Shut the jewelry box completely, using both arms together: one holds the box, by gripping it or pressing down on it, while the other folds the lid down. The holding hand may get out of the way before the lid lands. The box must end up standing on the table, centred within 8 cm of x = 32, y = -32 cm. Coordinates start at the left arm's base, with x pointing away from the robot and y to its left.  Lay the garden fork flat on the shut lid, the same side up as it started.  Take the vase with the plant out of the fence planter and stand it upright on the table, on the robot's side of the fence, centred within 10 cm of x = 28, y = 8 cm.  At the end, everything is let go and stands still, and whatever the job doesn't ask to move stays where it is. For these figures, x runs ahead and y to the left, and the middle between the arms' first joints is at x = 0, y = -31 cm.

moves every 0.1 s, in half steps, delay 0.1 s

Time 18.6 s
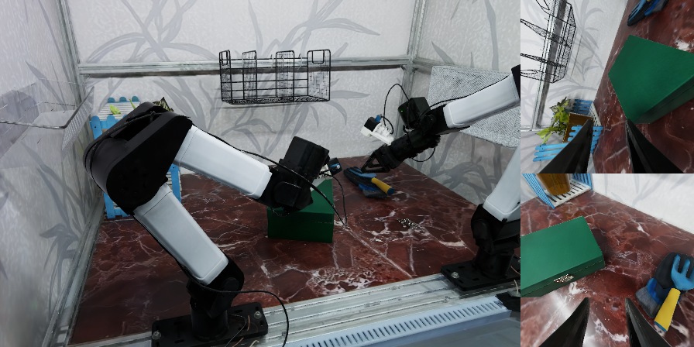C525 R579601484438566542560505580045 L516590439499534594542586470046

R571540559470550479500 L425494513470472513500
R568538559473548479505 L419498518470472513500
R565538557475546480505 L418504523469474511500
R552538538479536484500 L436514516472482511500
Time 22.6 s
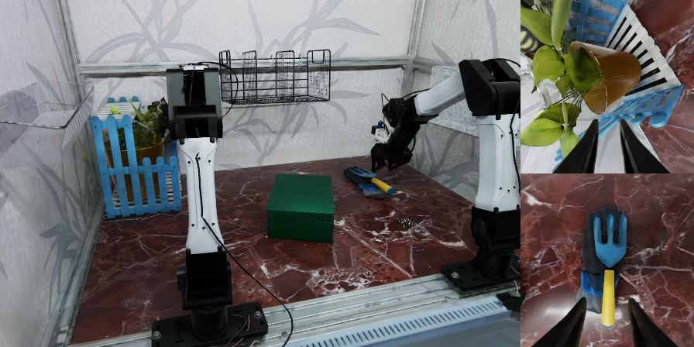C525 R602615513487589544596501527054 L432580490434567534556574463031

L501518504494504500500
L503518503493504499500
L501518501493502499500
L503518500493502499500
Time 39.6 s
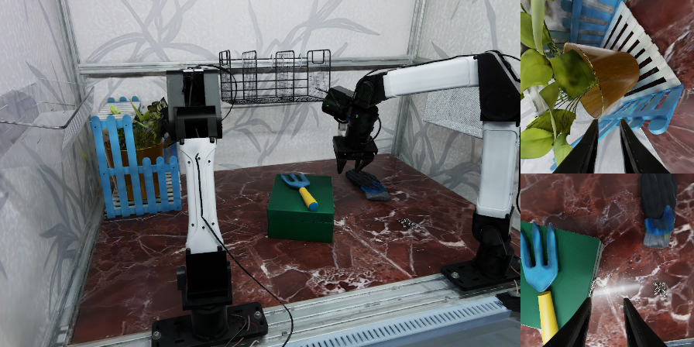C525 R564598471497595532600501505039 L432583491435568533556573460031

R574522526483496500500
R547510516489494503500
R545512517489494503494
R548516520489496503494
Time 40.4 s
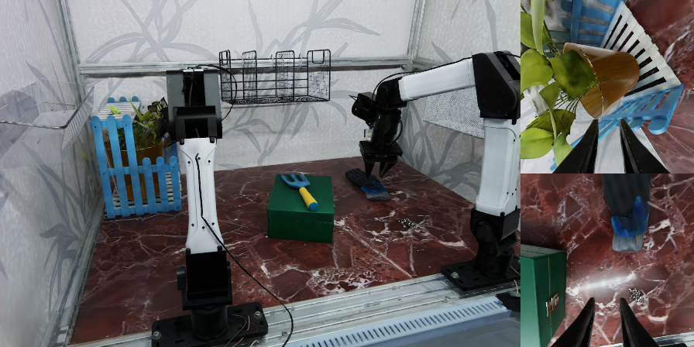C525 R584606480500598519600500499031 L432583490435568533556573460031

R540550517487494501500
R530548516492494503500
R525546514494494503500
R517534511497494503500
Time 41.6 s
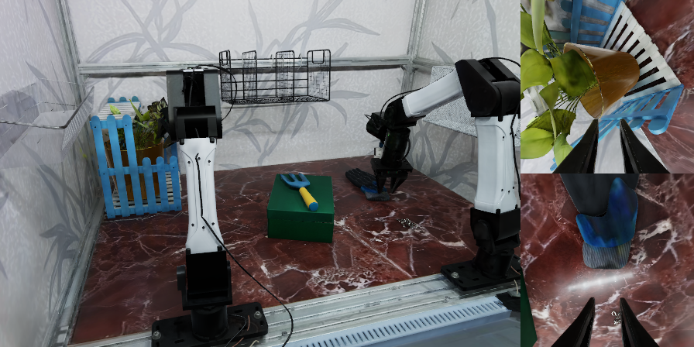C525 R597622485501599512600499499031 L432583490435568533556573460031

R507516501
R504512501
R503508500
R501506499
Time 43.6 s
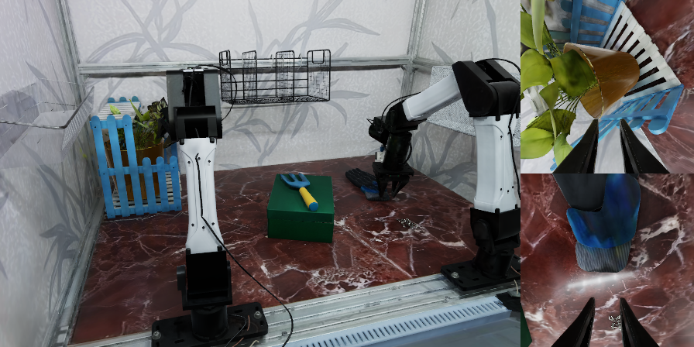C525 R598624485499600509600501500031 L432583490435568533556573460031

hold
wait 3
R503524503
R503548506
R503556511
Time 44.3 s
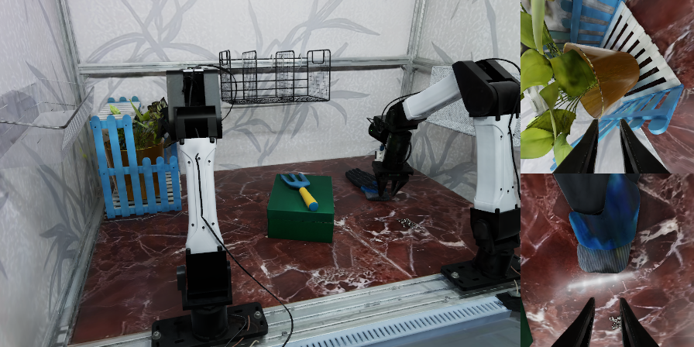C525 R598624486499599510600501500031 L432583490435568533556573460031

R504556510
R503538514
R500522520
R499514527
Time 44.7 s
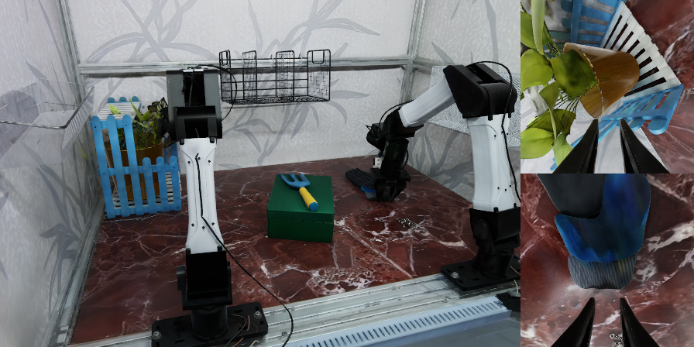C525 R598630488499600510600501500031 L432583490435568533556573460031

R496508535
R497506534
R497508528
R499510516
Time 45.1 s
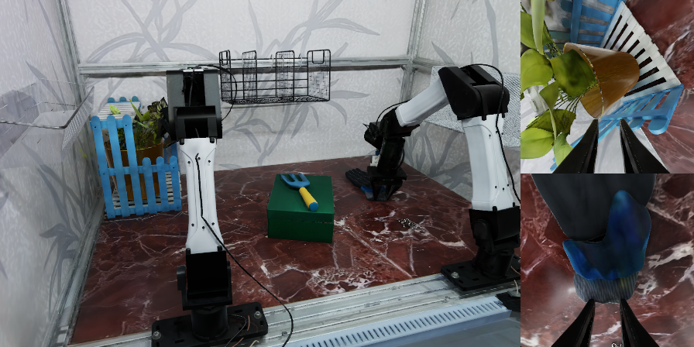C525 R597631494499599511600501499031 L432583490435568533556573460031

R501510507
R504502490
R506492480
R507462473
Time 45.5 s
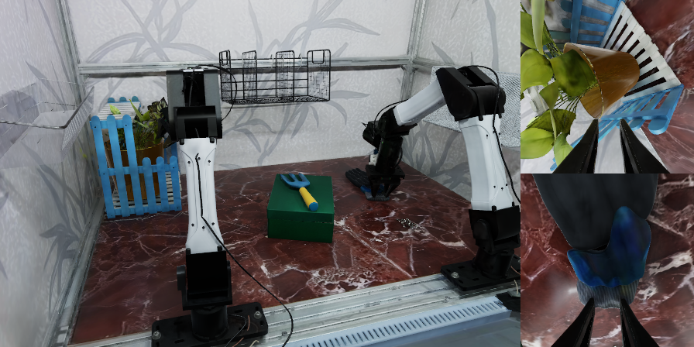C525 R597631495499599511600501500031 L432583490435568533556573460031

R509432469
R507400467
R504384470
R501414479
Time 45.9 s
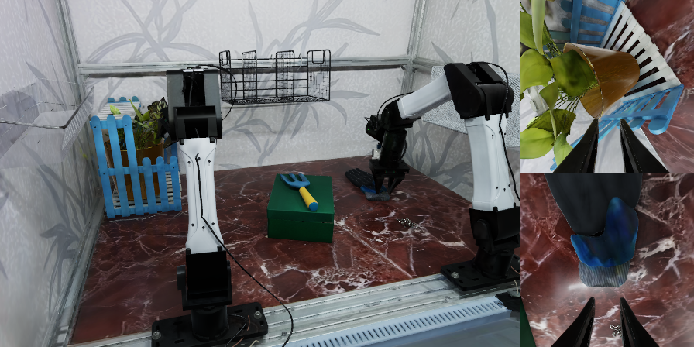C525 R598625492500600509600500499031 L432583490435568533556573460031

R504454479
R504488479
R503498483
R500496489
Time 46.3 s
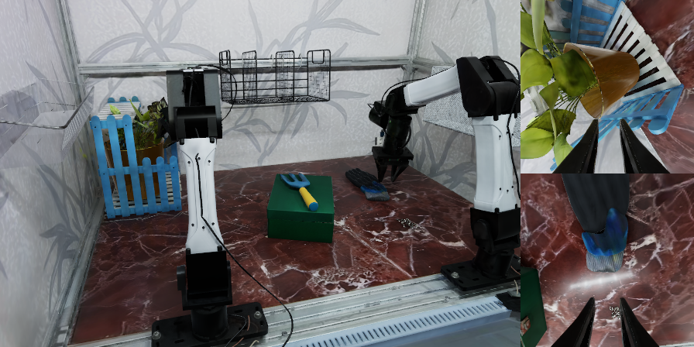C525 R598614490499599510600501499031 L432583490435568533556573460031

R500496494
R500496494
R500496497
R500496497
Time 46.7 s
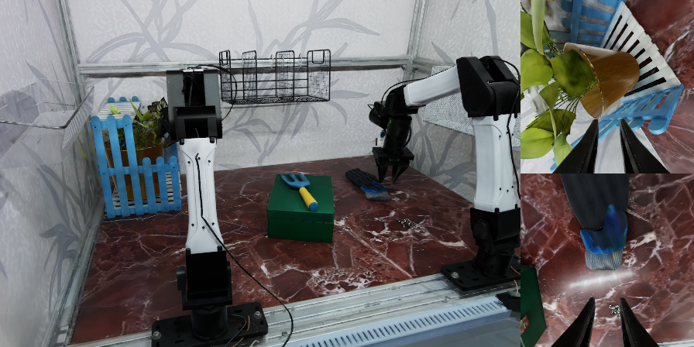C525 R599614490499600509600501499031 L432583490435568533556573460031

hold
hold
hold
R500504497
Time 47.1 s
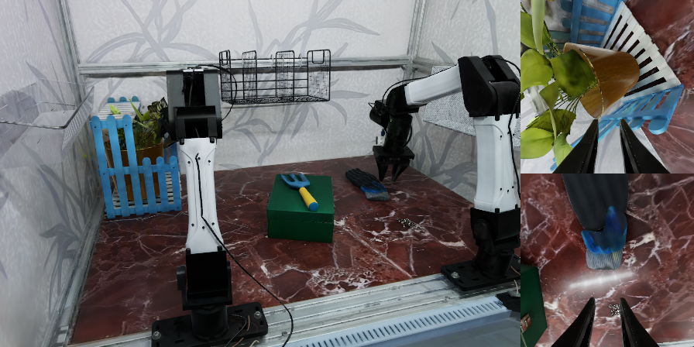C525 R599613490499599510600501499031 L432583490435568533556573460031

hold
hold
hold
R500532497
R500562494
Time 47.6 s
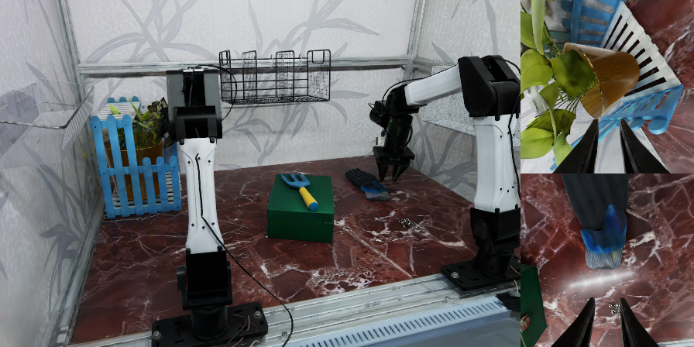C525 R599614489499600510600501499031 L432583490435568533556573460031

R500558497
R496558507
R494558517507500501500
R496566513
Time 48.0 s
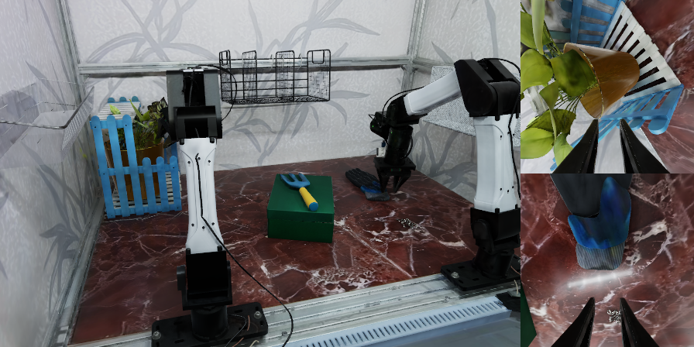C525 R599622487500600509600500500031 L432583490435568533556573460031

R496562516
R493556524
R493540524
R494528525
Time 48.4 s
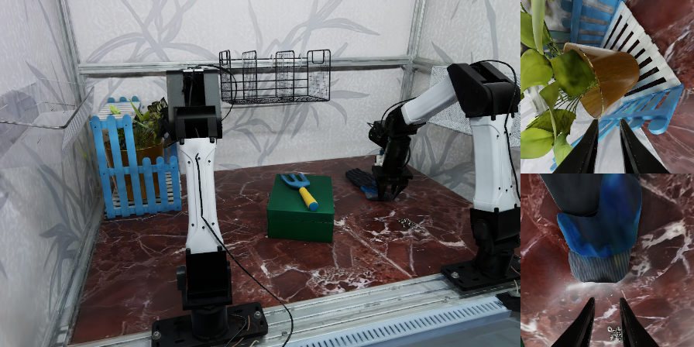C525 R599629488499600510600501500031 L432583490435568533556573460031

R496520527
R496516530
R496514530
R497512528
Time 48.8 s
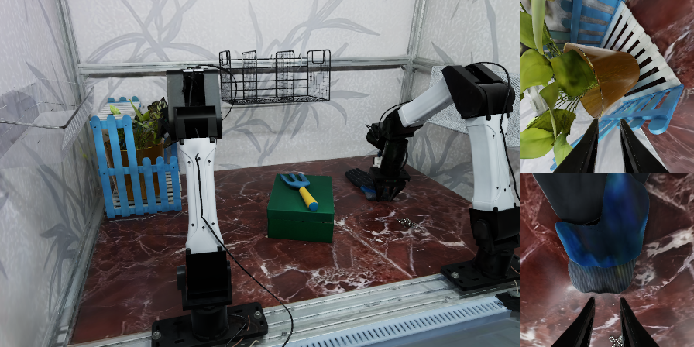C525 R598631490499599510600501500031 L432583490435568533556573460031

R499512527
R499512530
R497514528
R500514520
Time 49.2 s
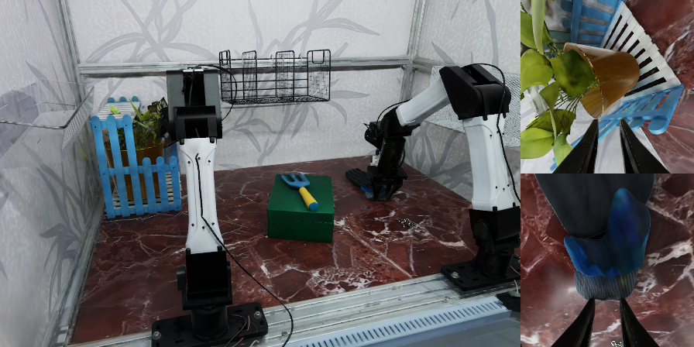C525 R597630492499599511600501500031 L432583490435568533556573460031

R501514513
R503514508
R503514508
R504514510
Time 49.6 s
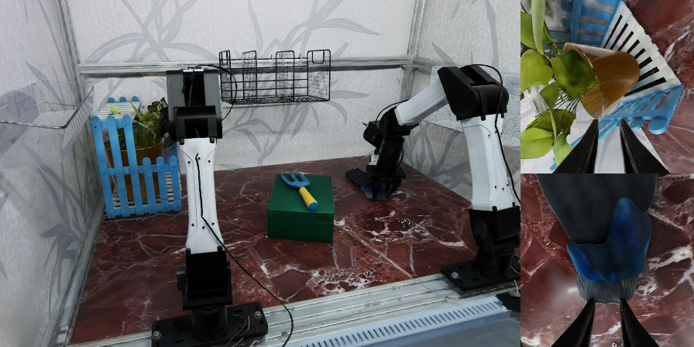C525 R597630494499599511600501500031 L432583490435568533556573460031

R503514508
R504512507
R504508504
R506508503
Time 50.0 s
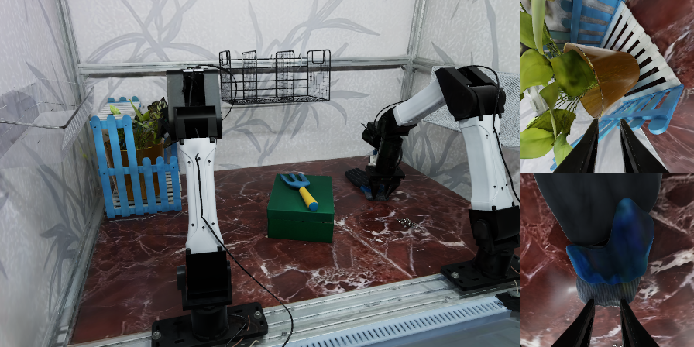C525 R596631495499599511600501501031 L432583490435568533556573460031

R504508501
R504508501
R504506499
R504506499
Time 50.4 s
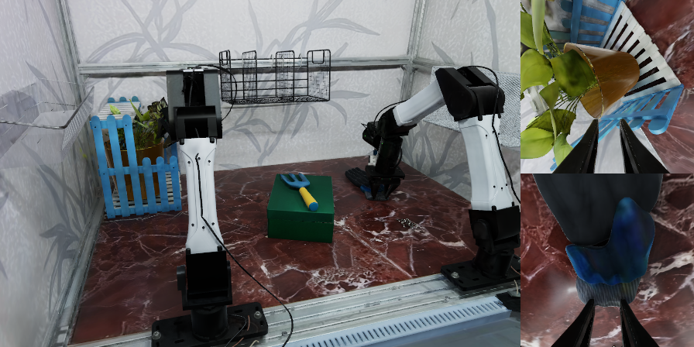C525 R597631495499599511600501501031 L432583490435568533556573460031

R504506499
R501506504
R500506511
R499506518
R497506520
R496506516
R496504513
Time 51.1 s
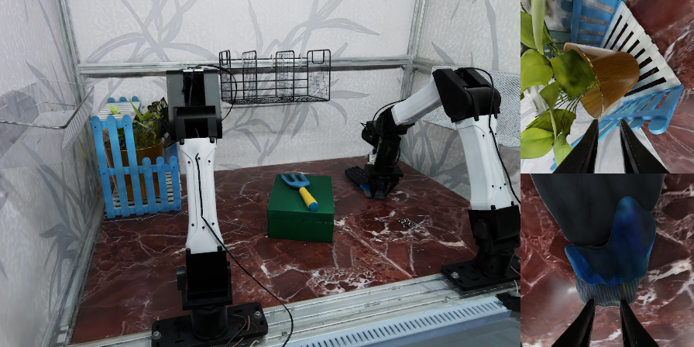C525 R597631498499600510600501500031 L432583490435568533556573460031

R497500508
R496494507
R496480507
R496468507
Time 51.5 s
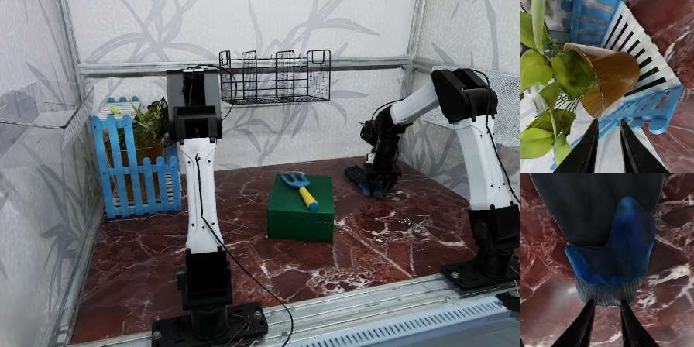C525 R596631500499600510600501500031 L432583490435568533556573460031

R494442508
R496420504
R497396500
R500384492
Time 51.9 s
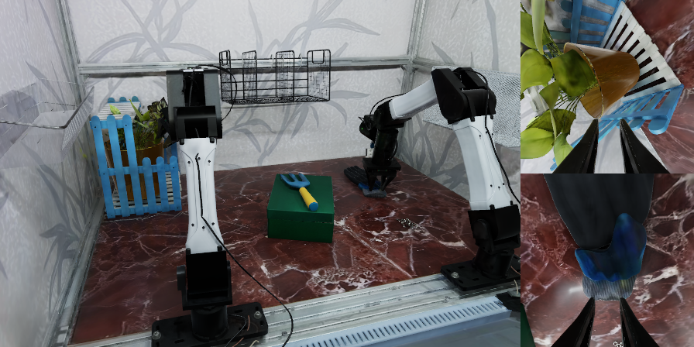C525 R596626502500600510600501500031 L432583490435568533556573460031

R501404484
R501426482
R501444482
R500452489
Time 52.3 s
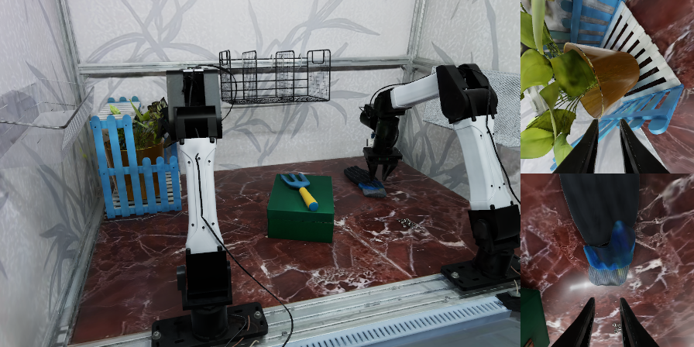C525 R596619502500600507600500499031 L432583490435568533556573460031

R497452494507498501500
R496452499508498503500
R496456501508498503500
R494466503508500503500
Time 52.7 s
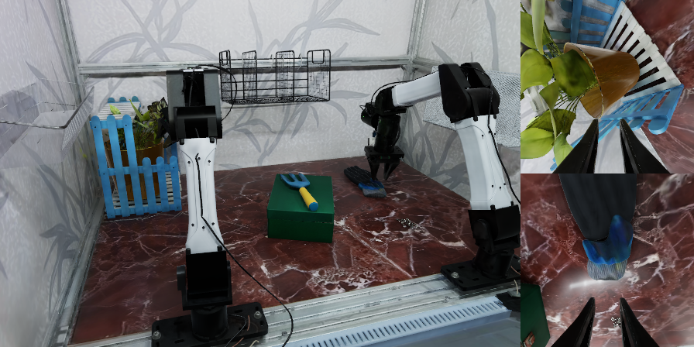C525 R596616500500600507600500500031 L432583490435568533556573460031

R496484501
hold
R499508499
R499508499
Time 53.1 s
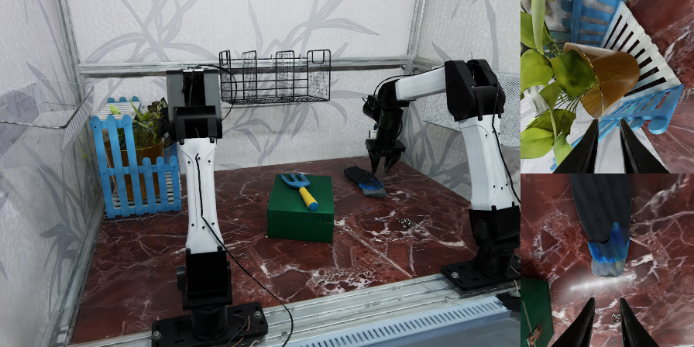C525 R596612501499599511600501500031 L432583490435568533556573460031

R500508500
R500508500
R500508500
R500508500
R500508500
R500508500
R500508500
R500508500
R500506500
R500506500
R500506500
R501506499
R500504500
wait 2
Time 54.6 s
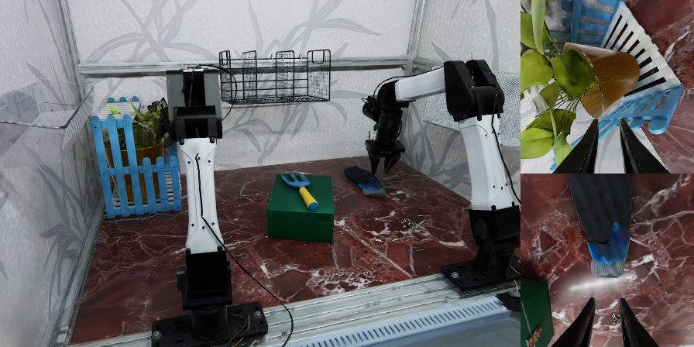C525 R596613501499599510600501499031 L432583490435568533556573460031

hold
L492504506
L486508508499500499500
L483510511
L484510513
L483518514
L486526517494502497500
L486530520493502496500
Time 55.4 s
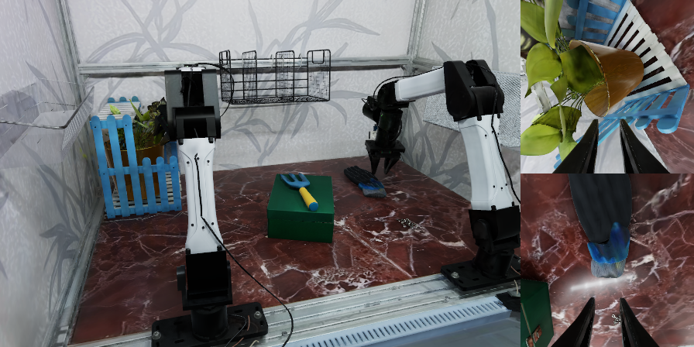C525 R596613501499599510600501499031 L430581491434568533556573462031

L483534520493502496500
L487532513493504496500
L493530507492504497500
L499526507492504497500
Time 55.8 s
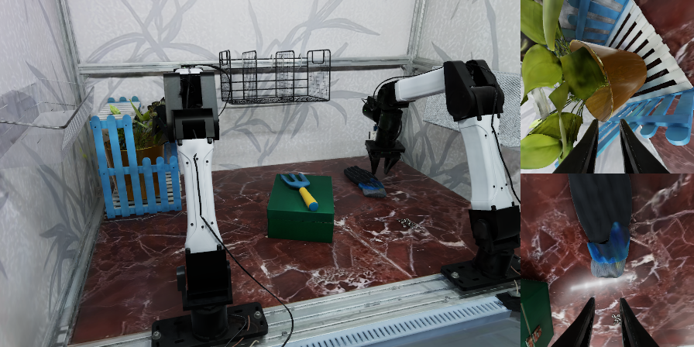C525 R596613501499599510600501499031 L427582493434568533557573462031

L500526508493504496500
L500526508493504496500
L499528507493502496500
L499526504493502499500
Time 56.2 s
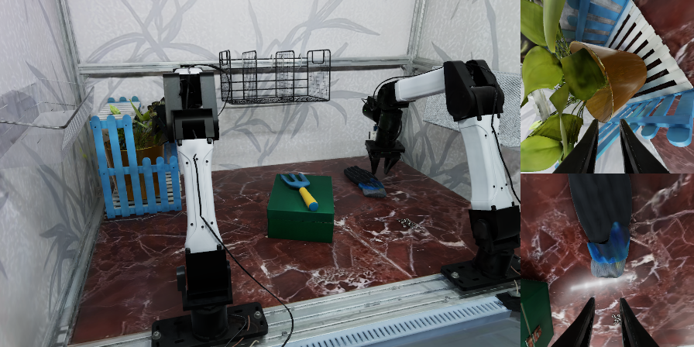C525 R596613501499599510600501499031 L427582493435568533557573461031

L500518500
L499506499
hold
hold
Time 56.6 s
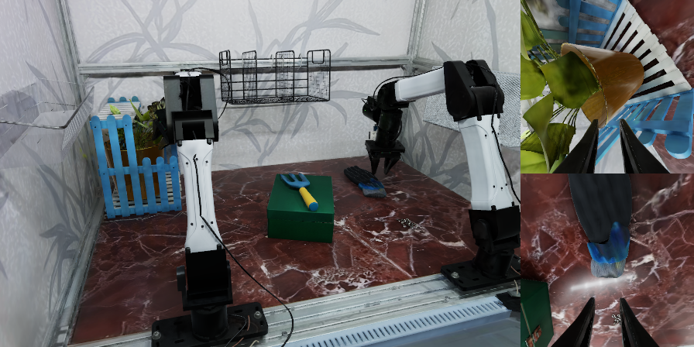C525 R596613501499599510600501499031 L427585494436570532557571459031

L496506501497500497500
L493512504497500494500
L489518508496500493500
L487522507496500493500
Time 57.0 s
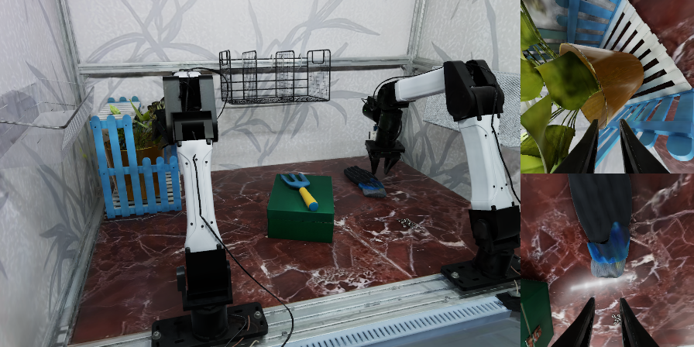C525 R596613501499599510600501499031 L427586494437571531558570458031

L493518504496500496500
L496516504496500496500
L499512507497500494500
L497510508
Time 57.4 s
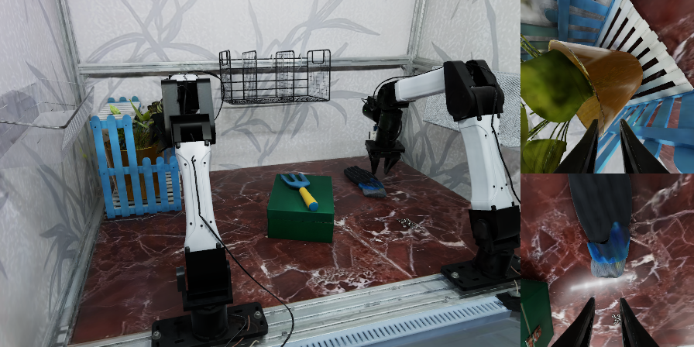C525 R596613501499599510600501499031 L425589495439573529560568457031

L494514506497500494493
L493516504497500494493
L493514504
L496510501
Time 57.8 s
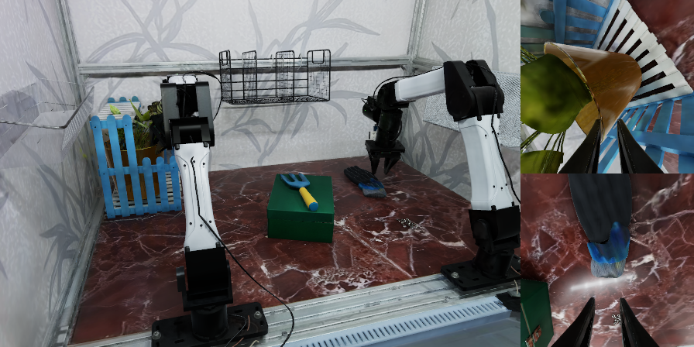C525 R596613501499599510600501499031 L424591496441575529562566456024

L497504503
hold
hold
hold
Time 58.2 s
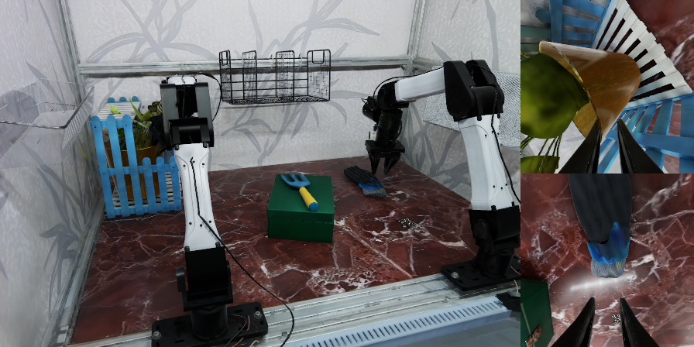C525 R596613501499599510600501499031 L424591496441576528562565456024

hold
hold
hold
hold
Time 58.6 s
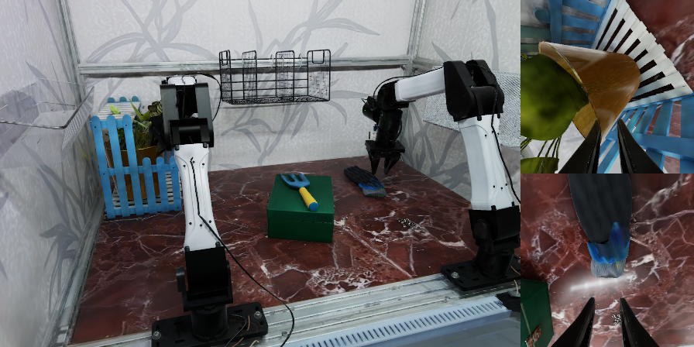C525 R596613501499599510600501499031 L424592496441576528562565456024

L499500501500500500484
L497500500500500500484
L500502500500500500492
L500500500499500501495
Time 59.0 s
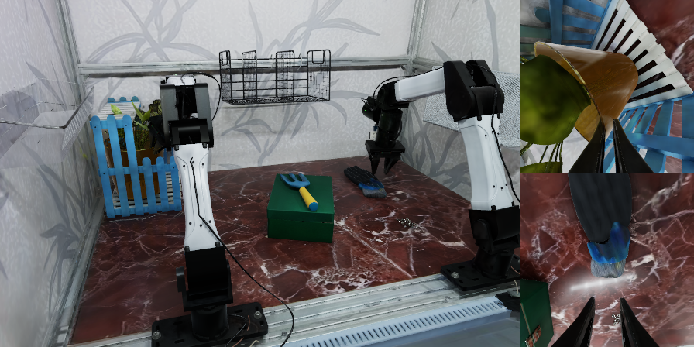C525 R596613501499599510600501499031 L424591496442576528562564456014

hold
hold
L500500500499500501505
hold
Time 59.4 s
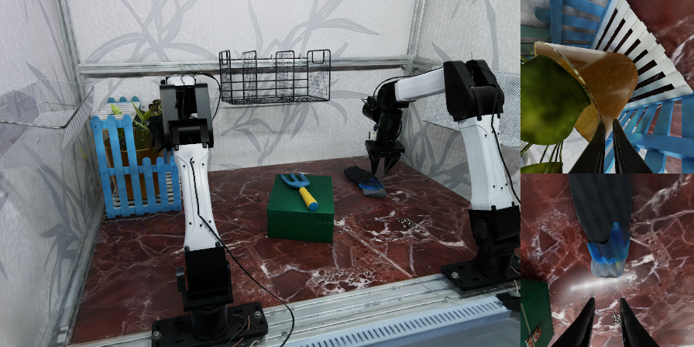C525 R596613501499599510600501499031 L424591496442576528562564456013

hold
hold
L500492500
L500482500
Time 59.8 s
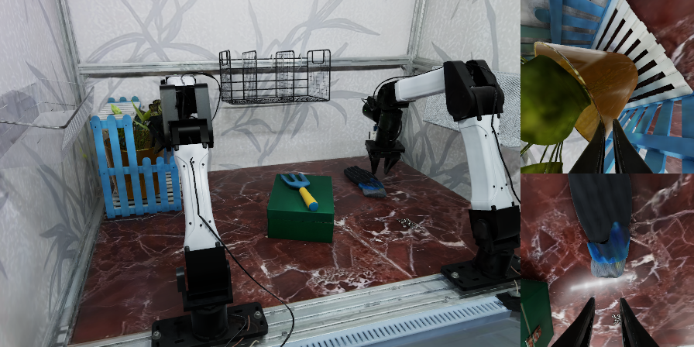C525 R596613501499599510600501499031 L424591496442576528562564455013

L500472497501502501500
L499464496
L500456494
L499446496506502503500
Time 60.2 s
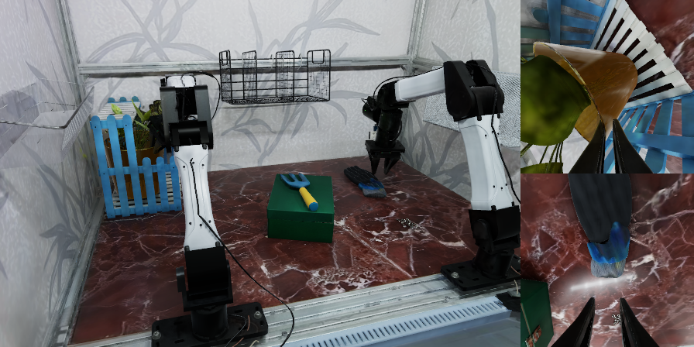C525 R596613501499599510600501499031 L424591496442577527562563454013

L499450501508502503500
L497454503510500504500
L497460506510500504500
L496462507511498503500
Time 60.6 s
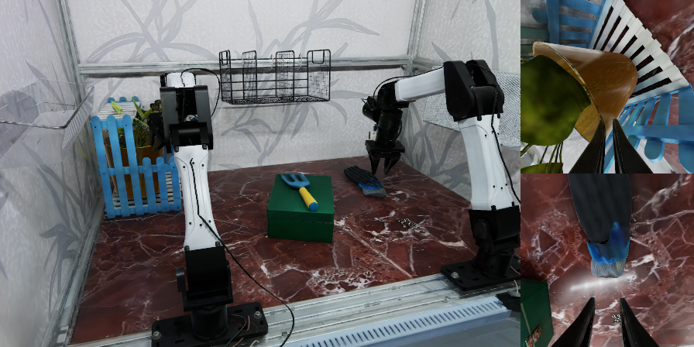C525 R596613501499599510600501499031 L424590495443578526562562451013

L496462507513498504500
L496462507513498504500
L496462507513498504500
L496464507513498504500
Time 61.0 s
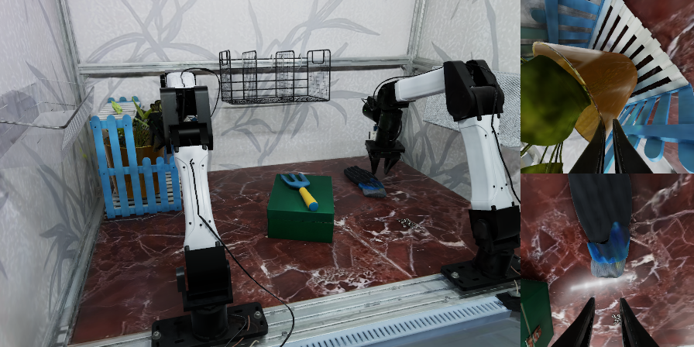C525 R596613501499599510600501499031 L424589495443578525562561451013

L496464507513498504500
L497466506511498503500
L497470503508498503500
L499472499508498503500
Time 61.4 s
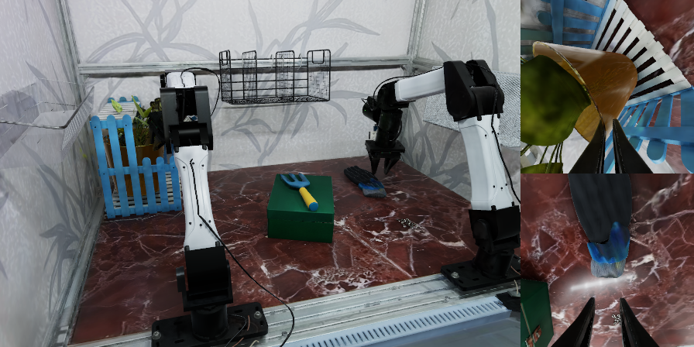C525 R596613501499599510600501499031 L424588496442577527561563452013

L499478496
L499486496
L499500496
L500516497
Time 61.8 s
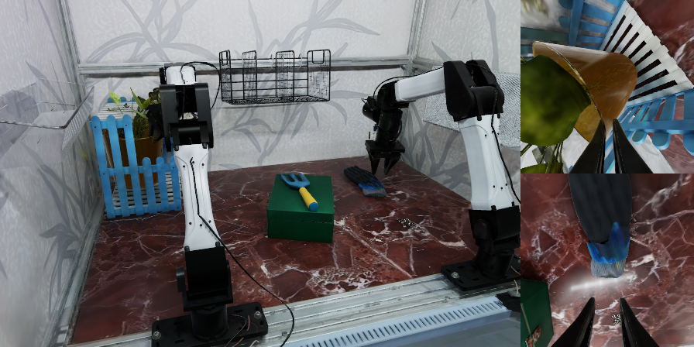C525 R596613501499599510600501499031 L424583496441574531561566456013

L500524497493500499500
L500522497493500499500
L501518499
L500516500
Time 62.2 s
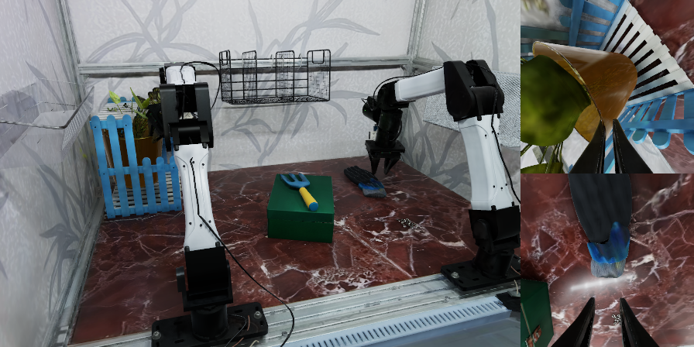C525 R596613501499599510600501499031 L424583496441574531561566456013

L500516500
L501516499
L500514500
L499514501
L500512503
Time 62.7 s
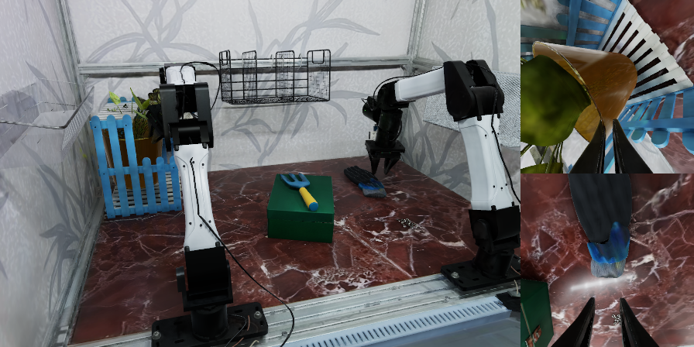C525 R596613501499599510600501499031 L424584495441575530561566455013

L500508503
hold
L499492501
L500490503
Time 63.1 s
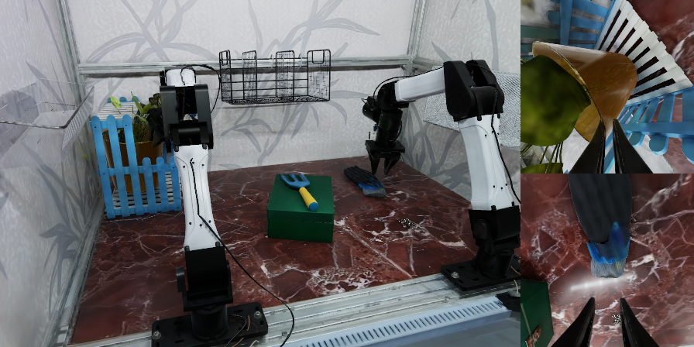C525 R596613501499599510600501499031 L424586495441576528561564454013

L501492501
hold
hold
hold
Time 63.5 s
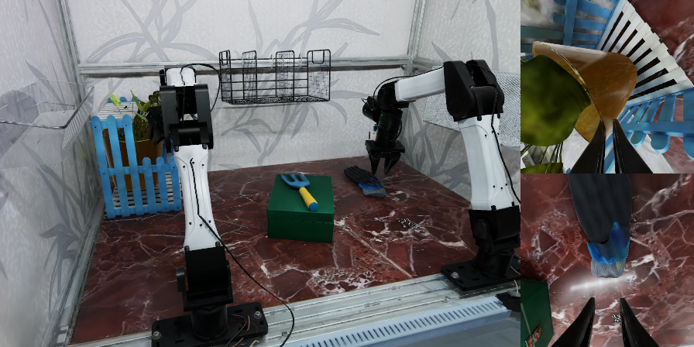C525 R596613501499599510600501499031 L423585496441575529561565455013

L508500497499510501500
L517500497496518501500
L528496494494530503500
L537470497500540503500
L547450501504548504500
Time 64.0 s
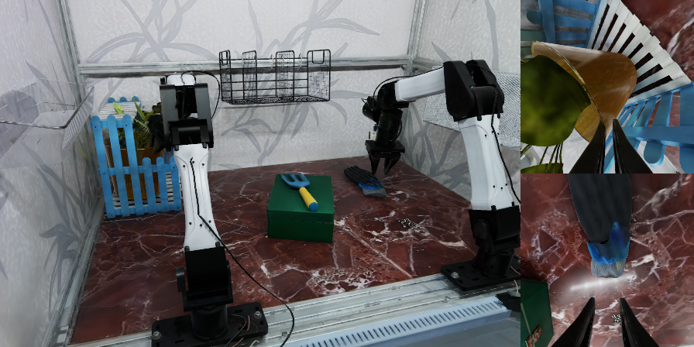C525 R596613501499599510600501499031 L424591494442577527558562447013

L554454506503554503500
L558458513503558503500
L561462513503562503500
L559466514501562504500
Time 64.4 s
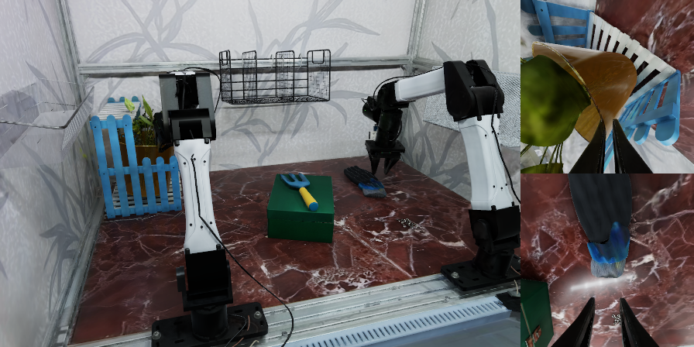C525 R596613501499599510600501499030 L430589492449578535545559433013

L557466514501562504500
L552468518504562504500
L551470517504562504500
L559474511504562501500
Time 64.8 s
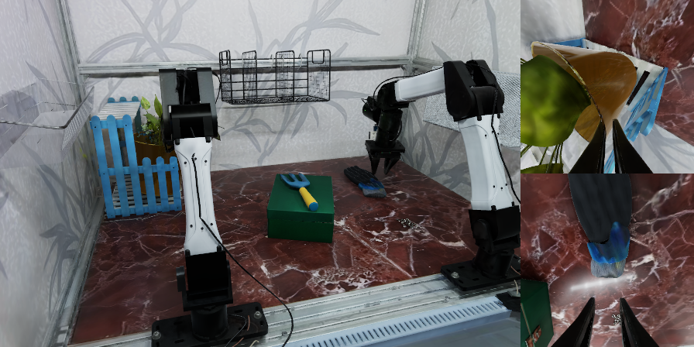C525 R596613501499599510600501499030 L435589492457579543525556421012

L566476507504562499500
L581476499506560494500
L595474493506558492500
L609472487507552490500
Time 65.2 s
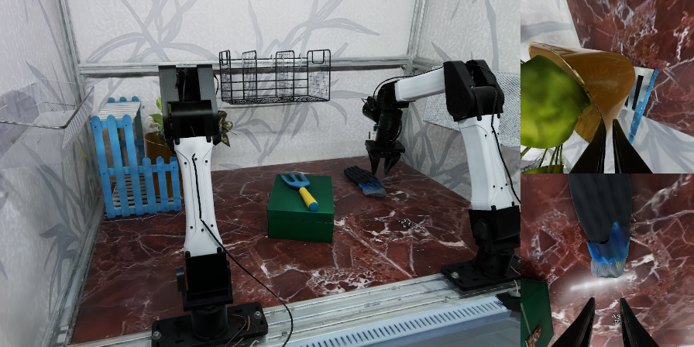C525 R596613501499599510600501499030 L441590491467581549506553416012

L616468483507544490500
L615464479508532494500
L610460475510520499500
L599464460510510501500
